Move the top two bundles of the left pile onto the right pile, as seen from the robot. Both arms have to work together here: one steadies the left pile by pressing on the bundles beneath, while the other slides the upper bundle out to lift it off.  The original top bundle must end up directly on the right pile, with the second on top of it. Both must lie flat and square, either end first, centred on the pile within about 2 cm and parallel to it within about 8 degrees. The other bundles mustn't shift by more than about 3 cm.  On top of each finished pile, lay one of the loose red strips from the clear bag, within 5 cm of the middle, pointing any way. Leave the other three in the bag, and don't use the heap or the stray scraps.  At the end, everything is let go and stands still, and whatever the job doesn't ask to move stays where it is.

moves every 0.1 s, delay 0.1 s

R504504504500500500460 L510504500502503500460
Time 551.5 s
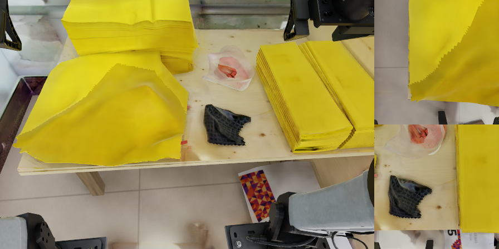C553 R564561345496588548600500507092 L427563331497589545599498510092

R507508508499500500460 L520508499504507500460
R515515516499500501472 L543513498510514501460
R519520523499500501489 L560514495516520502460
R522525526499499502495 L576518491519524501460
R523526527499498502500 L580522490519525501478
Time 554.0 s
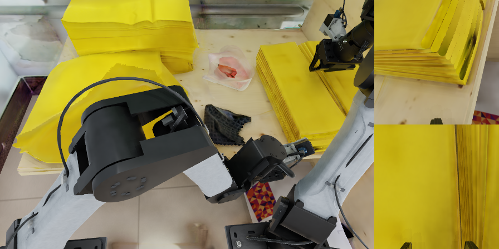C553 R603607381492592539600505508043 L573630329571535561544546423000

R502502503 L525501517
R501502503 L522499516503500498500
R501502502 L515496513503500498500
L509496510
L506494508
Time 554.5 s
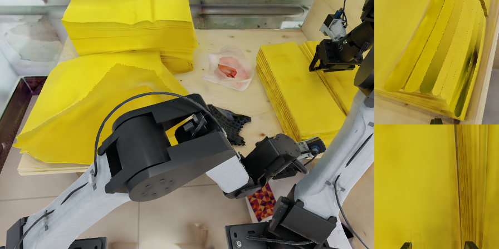C553 R603608382491591540600506508043 L581633333570535562544547423000

L506493508
L506493508
L505492506
L504491504
L504491503
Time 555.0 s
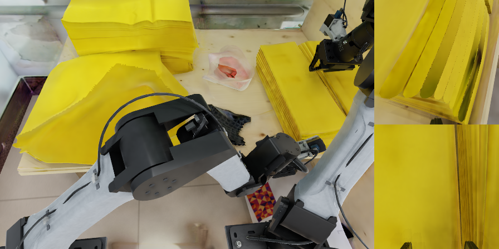C553 R603608382491591540599506508043 L582634334570535562544548424000

L504491503
L503492502
L502492502
L502492502
L502493502
L502493502
L502493502
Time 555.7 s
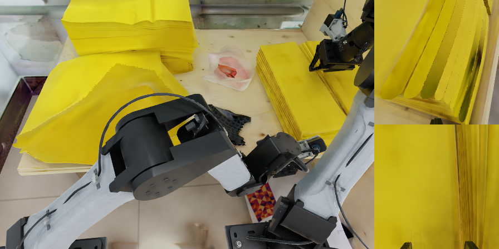C553 R603608382491591540599506508043 L582634334570535562544548424000

L501494501
L501494501
L501495500
L501495500
L501495500
L501495500
L501495500
L501496500
L501496500
L501496500
L501496500
L501496500
L501496500
L501496500
L501497500
L501497500
L501497500
L501497500
L501497500
L501497500
L501497500
R501504500 L501497500
R501508500 L501497500
R502512499 L501497500
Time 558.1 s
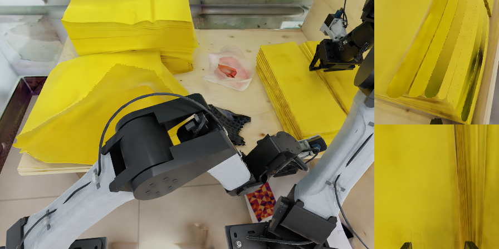C553 R604608382491591541600506508043 L582633335571534562544548424000

R503513498 L501497500
R504511498 L500497500
R503508499 L501497500
R501508499 L500498500
R500510499 L500498500
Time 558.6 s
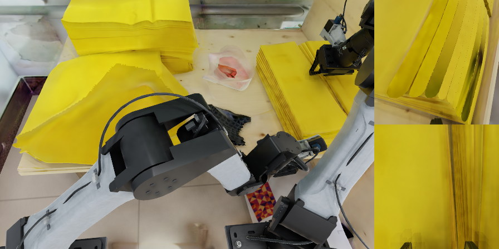C553 R605612382492591540600506507043 L582633335571534562544548424000

R499510499 L500498500
R499511498 L500498500
R496509497 L500498500
R493508496 L500498500
R488507495 L500498500
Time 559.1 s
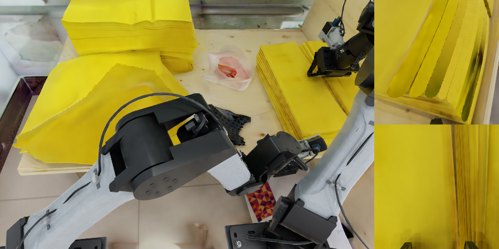C553 R605614383490590542599507508043 L582633335571534562544548424000

R483505495
R478506493497501500500
R472507492496500500500
R470508491496500501500
R471508492496500502500
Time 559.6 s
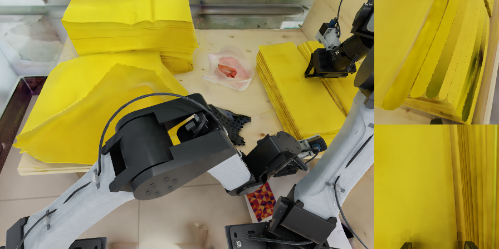C553 R602614383493590543600504507043 L582633335571534562544548424000

R478504492496500502500
R483500492496500502500
R488490493496500502500
R491481494497500502500
R483471496499499497500
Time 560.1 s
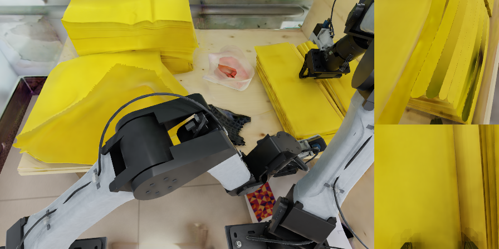C553 R598615381492591540600506507043 L582633335571534562544548424000

R478460502503500492500
R460463500506500486500
R448467497508500482500
R444479489507502480500
R449491485504505480500
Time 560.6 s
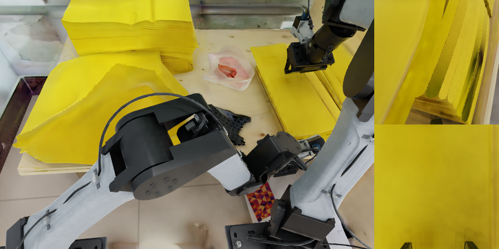C553 R583609380500592540599494513043 L582633335571534562544548424000

R466495486503507483500
R480491489504508487500
R494487494505508491500
R502484497505507494500
R503483499505505497500
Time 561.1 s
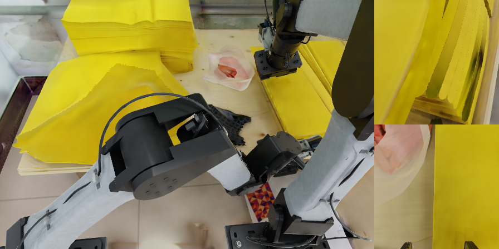C553 R569612377516591538597478513043 L582633335571534562544548424000

R501484499505503498500
R499484499505502499500
R499484499505502499500
R498487500504502499500
R499493500
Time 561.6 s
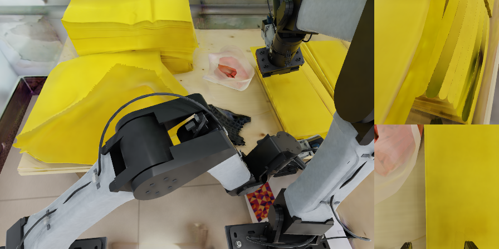C553 R569608377519589541596475509043 L582633335571534562544548424000

hold
hold
hold
hold
R498502499501499494507
R496505499502499487507
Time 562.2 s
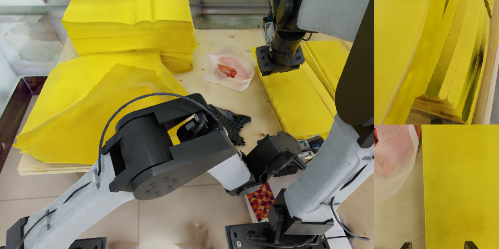C553 R569608377521588542596474508044 L582633335571534562544548424000

R492510498503500474500
R492513497503501464500
R495515495504503456500
R501518495504505451500
R509525493503506448500
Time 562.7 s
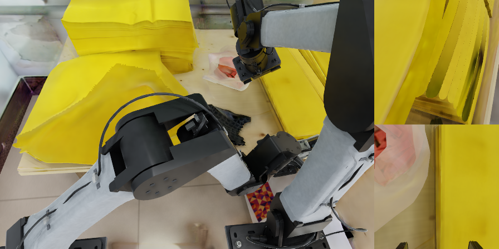C553 R561610378547573550581442509049 L582633335571534562544548424000

R514526493504507446500
R524521493502506451500
R531517492499505457500
R537509492494505469500
R539507491488504477500
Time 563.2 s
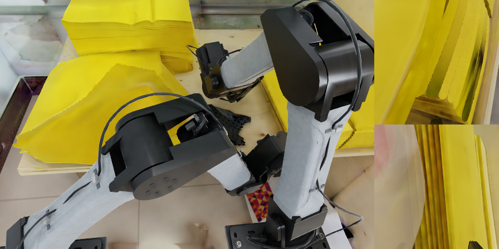C553 R563618380577533555542409495049 L582633335571534562544548424000

R539508494488503485500
R535510496488502489500
R522511495488500492500
R512512497489500494500
R505507498491499496460
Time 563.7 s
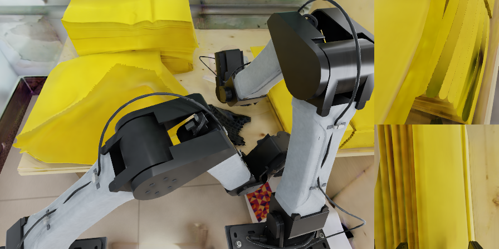C553 R575618378583524550529404498049 L582633335571534562544548424000

R504500499494499498460
R504491499495500498474
R504483500497500499486
R504469502499500501488
R504461502498500502491
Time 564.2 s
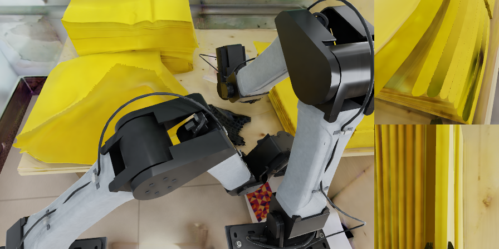C553 R575612377584524549525403504009 L582633335571534562544548424000

R519458507499500503493
R533452514502501504494
R554463518502502503494 L500502500
R564474520501502503494 L500503500
R569487521498501502494 L500503500
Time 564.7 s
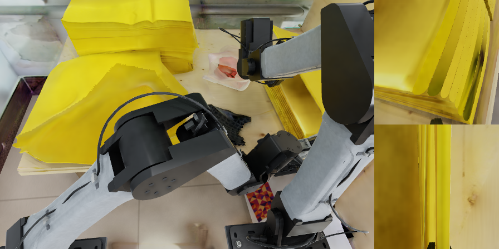C553 R588599378584528546530405502007 L582632335571534562544548424000

R569492523497500502494 L500503500
R560496524497498502494 L500503500
R553504523496497502494 L500503500
R539510520496496501494 L500503500
R531511518498496500494 L500503500
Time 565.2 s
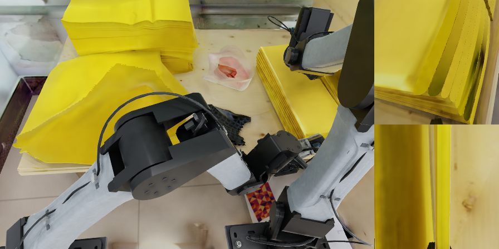C553 R615598381585532541535406501007 L582632335571534562544548424000

R517507514499496500494 L500503500
R510503512499497499494 L500503500
R505498510 L500503500
R505498509 L500502500
R506499508 L500502500
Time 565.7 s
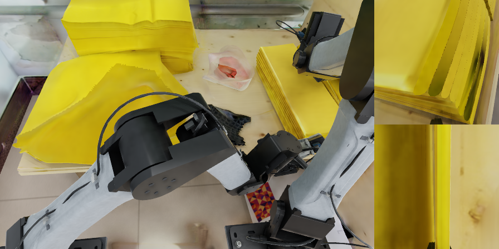C553 R619600383584533543536407503007 L582632335571534562544548424000

R506499508 L500502500
R505498506 L500502500
R504497504 L500502500
R502497502 L500502500
L500502500
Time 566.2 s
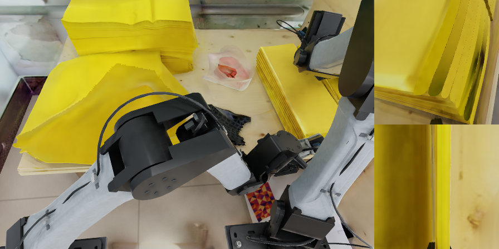C553 R621600385584533544535406503007 L582632335571534562544548424000

L500502500
L500502500
hold
R500503500 L500502500
R500505500
R500507500
R500509499
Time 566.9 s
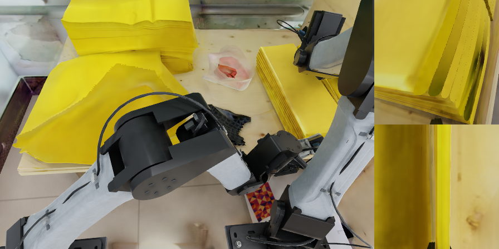C553 R621600385584532544534406502007 L582632335571534562544548424000

R499507498499500501540
R499506497498500501540
R499505497499500501540
R499505497499500501537
R499505497499500501528
